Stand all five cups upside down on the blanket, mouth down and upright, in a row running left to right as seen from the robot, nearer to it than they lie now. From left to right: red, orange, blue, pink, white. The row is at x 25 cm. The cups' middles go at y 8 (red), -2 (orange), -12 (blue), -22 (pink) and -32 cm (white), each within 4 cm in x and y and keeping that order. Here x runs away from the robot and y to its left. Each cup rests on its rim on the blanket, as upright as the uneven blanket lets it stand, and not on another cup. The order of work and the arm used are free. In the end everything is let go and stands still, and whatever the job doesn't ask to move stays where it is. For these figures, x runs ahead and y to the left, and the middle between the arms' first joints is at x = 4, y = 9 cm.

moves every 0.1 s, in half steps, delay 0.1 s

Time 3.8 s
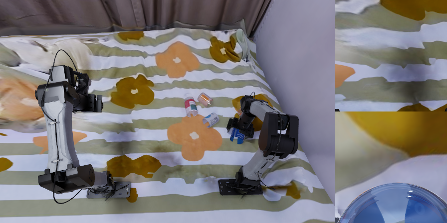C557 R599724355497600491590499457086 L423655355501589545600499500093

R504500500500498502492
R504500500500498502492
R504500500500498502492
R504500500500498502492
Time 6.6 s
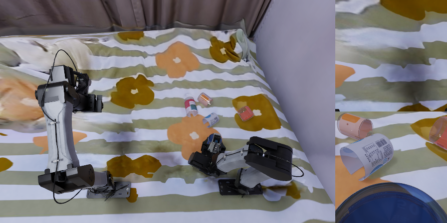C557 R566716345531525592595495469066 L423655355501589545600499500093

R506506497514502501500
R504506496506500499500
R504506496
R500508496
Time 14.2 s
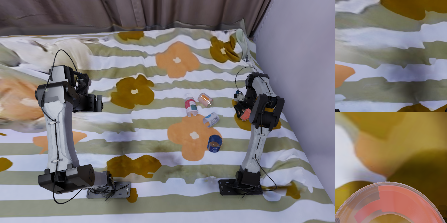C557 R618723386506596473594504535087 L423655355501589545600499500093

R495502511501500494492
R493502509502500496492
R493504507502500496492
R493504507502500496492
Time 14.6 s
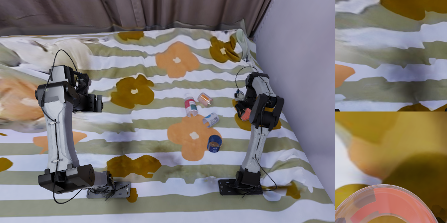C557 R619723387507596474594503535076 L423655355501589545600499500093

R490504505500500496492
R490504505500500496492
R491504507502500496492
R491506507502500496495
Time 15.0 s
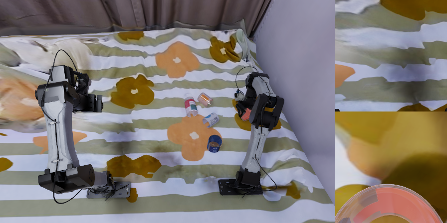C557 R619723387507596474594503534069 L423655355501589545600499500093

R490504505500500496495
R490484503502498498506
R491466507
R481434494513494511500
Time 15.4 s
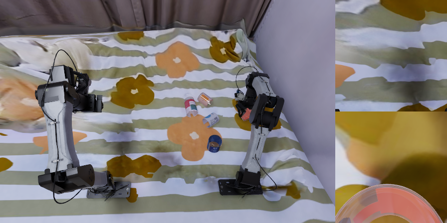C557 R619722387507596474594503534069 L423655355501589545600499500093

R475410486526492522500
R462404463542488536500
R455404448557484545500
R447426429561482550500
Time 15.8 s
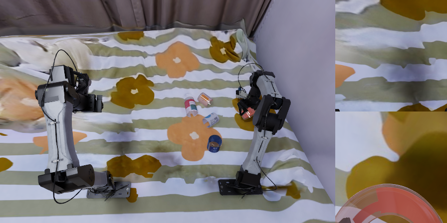C557 R616713384498599486592507538069 L423655355501589545600499500093

R436450420561478554500
R425470415562474556500
R419478413566474556500
R416482416572474555500
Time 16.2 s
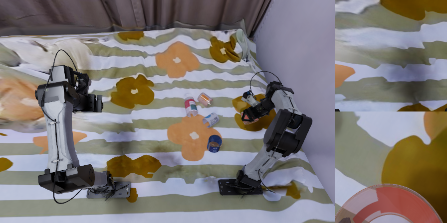C557 R611706371475595518587514547069 L423655355501589545600499500093

R414484418576474555500
R408490420579476553500
R406494423583478552500
R405498427587482548500
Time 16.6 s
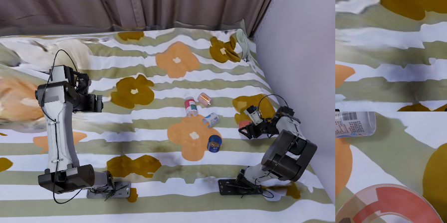C557 R602708356452575546580515558069 L423655355501589545600499500093

R407500431589488544500
R418512444578492535500
R433520456565494528500
R453522472544496520500
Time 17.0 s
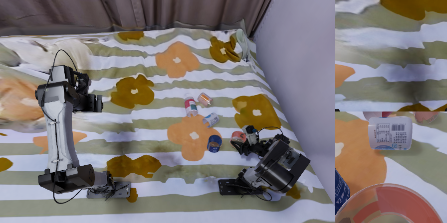C557 R591714346440543568576505564069 L423655355501589545600499500093

R464522481526496518500
R475514488517496512500
R477512488509498511500
R481504488507500507500
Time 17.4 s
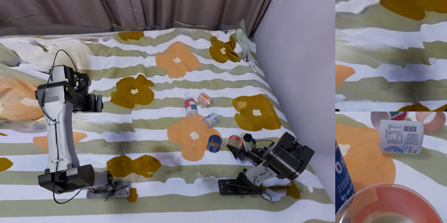C557 R588719344437530572575501566069 L423655355501589545600499500093

R481500488503500506500
R483502488499500506500
R483504488499500506500
R483504488
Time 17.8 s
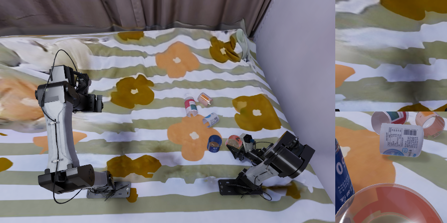C557 R588719344437528572575499566069 L423655355501589545600499500093

R483504488499500506500
R483504488497500506500
R483504488497500506500
R483504488497500506500
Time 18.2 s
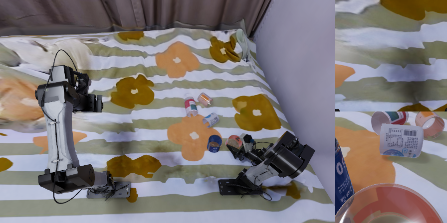C557 R588719344437527573575499566069 L423655355501589545600499500093

R483504488497500506500
R483504488497500506500
R483504488497500506500
R485504487
R487504489
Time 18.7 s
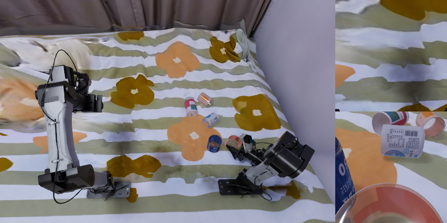C557 R587719344437527573576500566069 L423655355501589545600499500093

R489504491
R489504491
R489504491
R489504491
R489504491
R489504491
R491504493
R495504494
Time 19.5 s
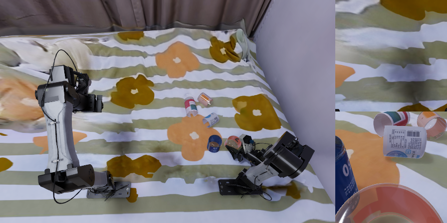C557 R586719343436526573575501566069 L423655355501589545600499500093

R498504496
R498504498
R498504498
R498504498498498498523
R498504498498498498523
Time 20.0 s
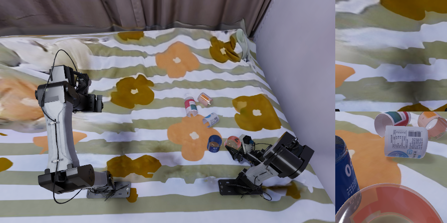C557 R586719343436526573576501566074 L423655355501589545600499500093

R500500500500500498513
hold
hold
R500494502
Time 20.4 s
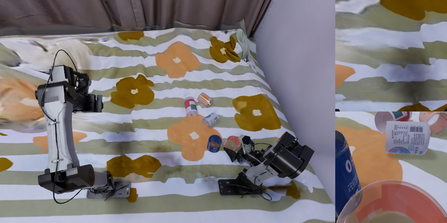C557 R586720342437528572576502566091 L423655355501589545600499500093

R502478504
R502464504
R507430513498498500500
R514400525496496498500
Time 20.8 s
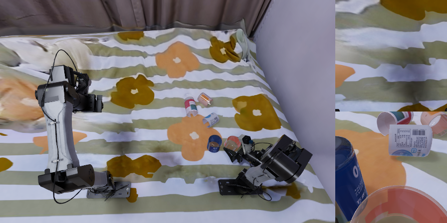C557 R585717341436528572576506565091 L423655355501589545600499500093

R512378543482498496500
R503374552464498497500
R485382552444506501500
R475398553432514503500
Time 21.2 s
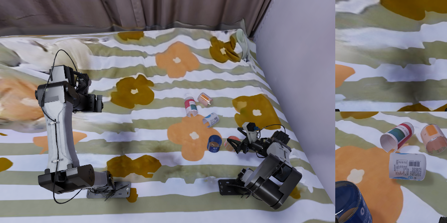C557 R584698347434537565572510568091 L423655355501589545600499500093

R460422560427524493500
R450438569426530483500
R440456584431542472500
R435472599436550464500
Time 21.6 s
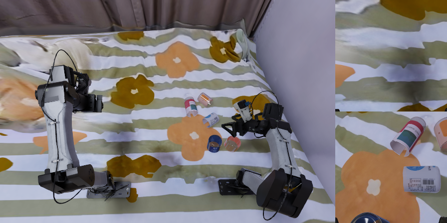C557 R573683355436560549573527562091 L423655355501589545600499500093

R432486609444556457500
R435492615451560452500
R437502615461560450500
R435506615471558449500
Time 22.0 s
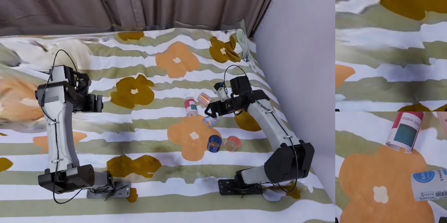C557 R556682369459586531587527541091 L423655355501589545600499500093

R438518608479554452500
R438528604486548457500
R454542587491538465500
R465552576494530475500
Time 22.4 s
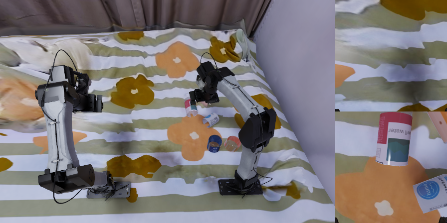C557 R544687383488598518598509518091 L423655355501589545600499500093

R483546554496520482500
R490538541499512488500
R492518525501506494500
R494504517
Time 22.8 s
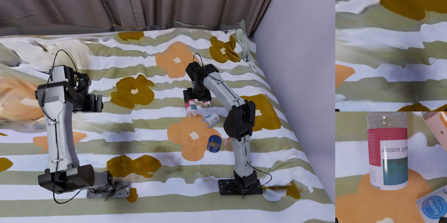C557 R541696390498599513600501508091 L423655355501589545600499500093

R493496515
R495496513
R495500513
R495502511
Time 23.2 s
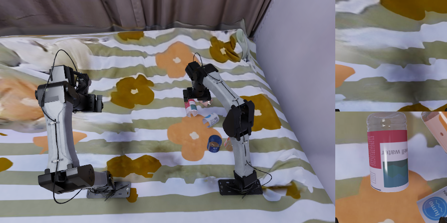C557 R541695391498599513600501507091 L423655355501589545600499500093

R495502511
R495502511
R495502511
R495502511
R495502509
R497502506
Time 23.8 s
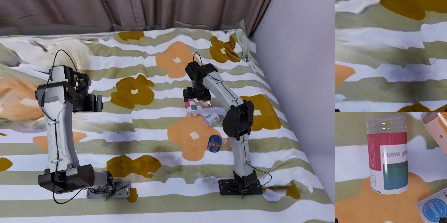C557 R540695392499599514600500507091 L423655355501589545600499500093

hold
hold
hold
R496512504498498498500
R495526509496496498500
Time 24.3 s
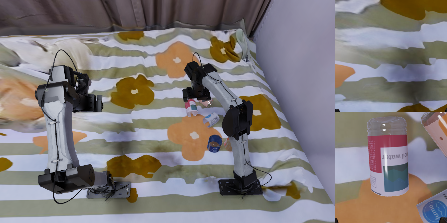C557 R540696392500599514600499507091 L423655355501589545600499500093

R493552513490494499500
R492570517488492499500
R492588523484492500500
R493596527482492502500
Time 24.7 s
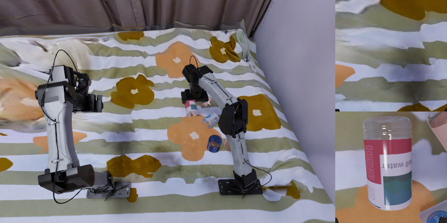C557 R539704394502600509600497509091 L423655355501589545600499500093

R492592525482494504500
R496582520482496504500
R502562518486498505500
R506548516490500505500
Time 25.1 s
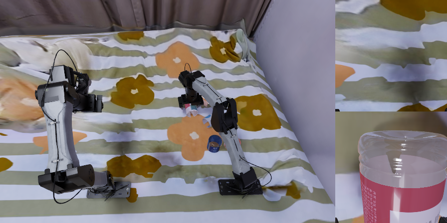C557 R537720398504600500599496512091 L423655355501589545600499500093

R507532511492500505500
R505524510494500505500
R505514506494498505495
R506508503496498504495
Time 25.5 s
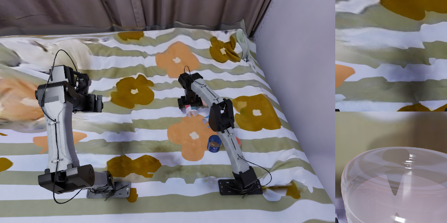C557 R537726399504600497599496512090 L423655355501589545600499500093

R506504503497500506492
R508502503497500506492
R508502501496500504492
R508502501496500504492
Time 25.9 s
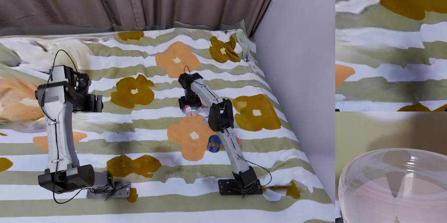C557 R537727399504600496599497512080 L423655355501589545600499500093

R506502503498500504492
R506502503498500504492
R506502501498500504492
R506502501496500504492
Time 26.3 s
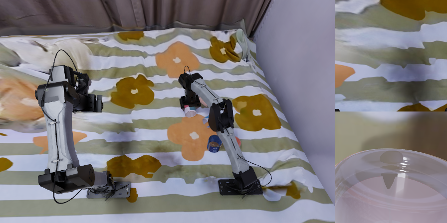C557 R537727399504600496599497512068 L423655355501589545600499500093

R508502499496500504492
R506502501498500504495
R506502501496500504495
R506482499498500504506
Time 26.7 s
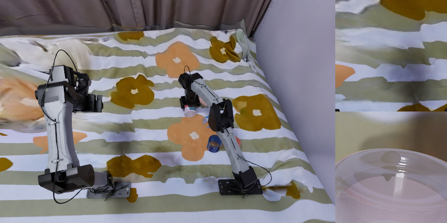C557 R537726399504600497599497512066 L423655355501589545600499500093

R502460502502500504500
R489430495516500500500
R475406488528500497500
R467398467542500494500
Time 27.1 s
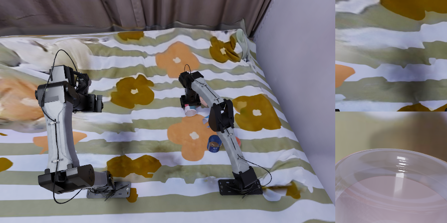C557 R537723399504600498599496512066 L423655355501589545600499500093

R453390452556500495500
R459404434564500496500
R473426426564504496500
R490452419566506496500
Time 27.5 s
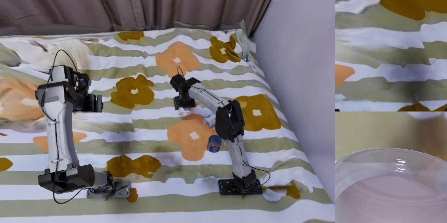C557 R526710392503596529599493514066 L423655355501589545600499500093

R496464416570508497500
R501472409574508501500
R503474409577508503500
R511476408577510503500
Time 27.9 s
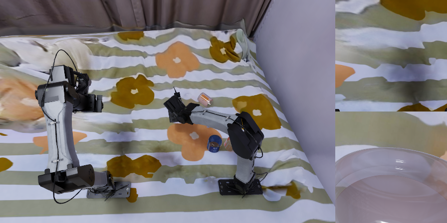C557 R518707378497577564599493514066 L423655355501589545600499500093

R515480410577512503500
R517482410575514503500
R520484412570516501500
R528492413562518500500
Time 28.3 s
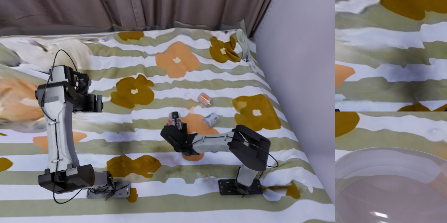C557 R511705362489543589599499513066 L423655355501589545600499500093

R534512412556522495500
R545544427541522486500
R553558445528522481500
R551558471516520480500
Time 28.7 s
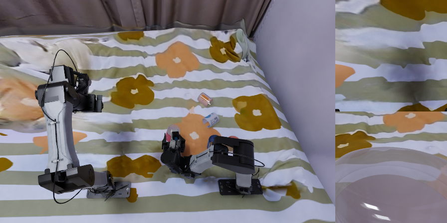C557 R509707348490515598599506509066 L423655355501589545600499500093

R543552486510514483500
R534538495505510487500
R530532495503506486500
R524518496501504490500
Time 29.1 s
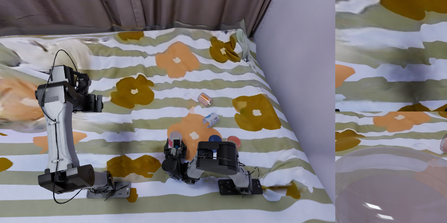C557 R513714345497510599600501503066 L423655355501589545600499500093

R520512496501502492500
R520512496499500492500
R518512496499500490500
R518512496499500490500
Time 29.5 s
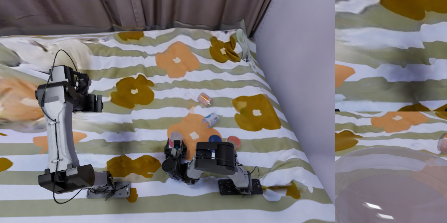C557 R513715345498509600600502502066 L423655355501589545600499500093

R518512496499500490500
R518512496499500490500
R518512496499500490500
R518512496499500490500
R516512496499500492500
R512510497499500492500
R510510499499500492500
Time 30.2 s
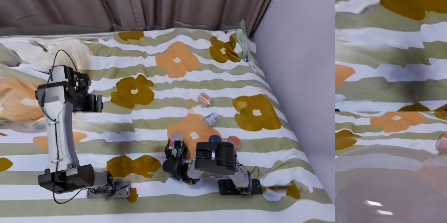C557 R514715345499509600600501501065 L423655355501589545600499500093

R510510499499498494500
R508510499497498494500
R506510499497498492500
R504508500
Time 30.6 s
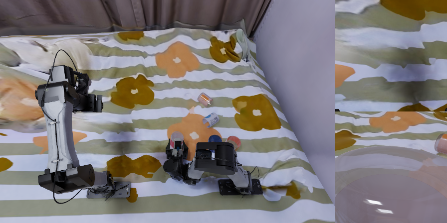C557 R515715345499508600600500501065 L423655355501589545600499500093

R504508500
R504508500
R504508500498498496523
R504508500498498496523
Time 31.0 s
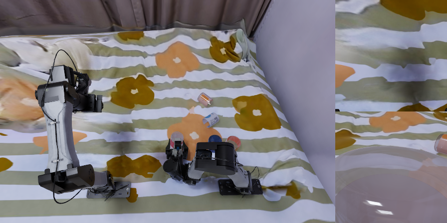C557 R515715345499509600600498501070 L423655355501589545600499500093

R498502500500498502512
R494498503
R496498502
R496496502
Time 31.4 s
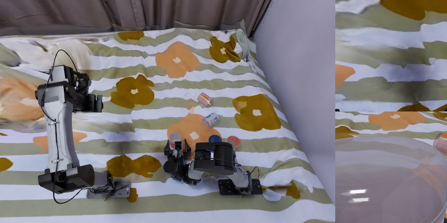C557 R516717345499509600600497501087 L423655355501589545600499500093

R494476503
R492456503
R488416505498498504500
R485376508499498512500
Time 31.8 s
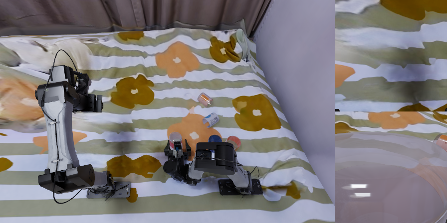C557 R517716345500510600599490501087 L423655355501589545600499500093

R478348522493492515500
R471340537485486515500
R475346555475480512500
R484356568467474511500
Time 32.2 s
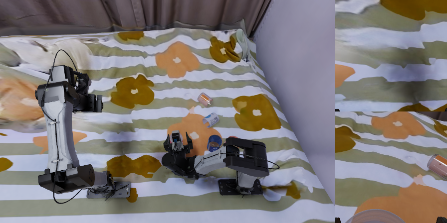C557 R516697347497517599598481506087 L423655355501589545600499500093

R505380576456470506500
R520396580448466501500
R535422591445466497500
R540440601443466497500
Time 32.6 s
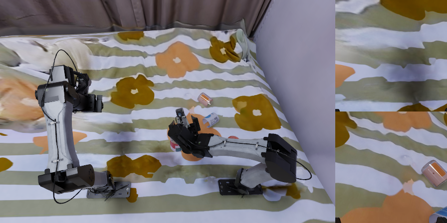C557 R524684360495543590595474518087 L423655355501589545600499500093

R546466606445464493500
R547480610449462493500
R549500610449458489500
R555508609451456489500
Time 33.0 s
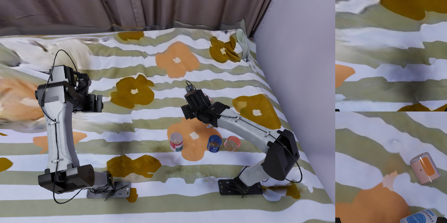C557 R538682379496572569591474533087 L423655355501589545600499500093

R559508609455454492500
R563508608459452494500
R560518603468452497500
R556524601474454499500
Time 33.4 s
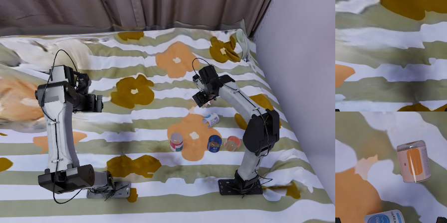C557 R554690395497591540582479553087 L423655355501589545600499500093

R540530585482462500500
R527534576488470501500
R509524555494478503500
R500514544500486502500
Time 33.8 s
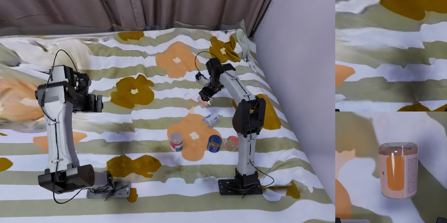C557 R562701407497597523572486568087 L423655355501589545600499500093

R499494530505492506500
R500480520509496505500
R502474516509498507500
R502474516509500507500
